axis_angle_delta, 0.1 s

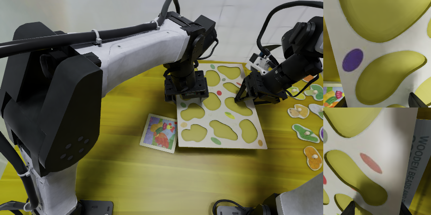R 318 -232 65, -5 37 -93, 1 -93 -37, 50. L 310 -61 70, -6 -22 -97, 5 -97 22, 69. Camera 52 0 549, 44 3 -90, 4 -100 -1

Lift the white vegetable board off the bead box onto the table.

right position: -0.1 6.1 2.1; rotation: 0.85 -0.27 -0.45 4.5; gripper: 4.9
left position: 0.4 2.1 2.5; rotation: -0.74 -0.30 -0.60 7.6; gripper: 6.9
